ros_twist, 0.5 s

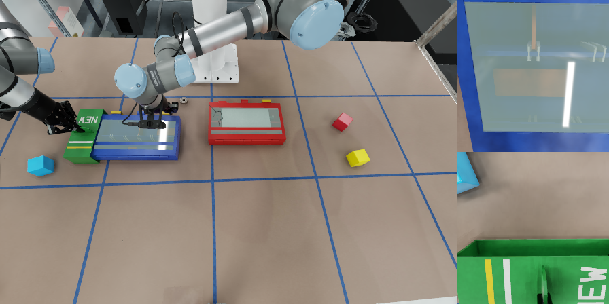R 415 -475 90, 1 24 -97, -100 2 0, 4. L 315 -190 48, -37 2 -93, -4 -100 0, 37. Camera 803 7 704, -41 7 -91, 5 100 5

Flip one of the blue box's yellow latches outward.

right_twist: {linear: {x: -0.002, y: -0.054, z: 0.000}, angular: {x: 0.00, y: 0.00, z: 0.00}}
right_gripper: {position: 0.000}
left_twist: {linear: {x: 0.000, y: 0.000, z: 0.000}, angular: {x: 0.00, y: 0.00, z: 0.00}}
left_gripper: {position: 0.000}
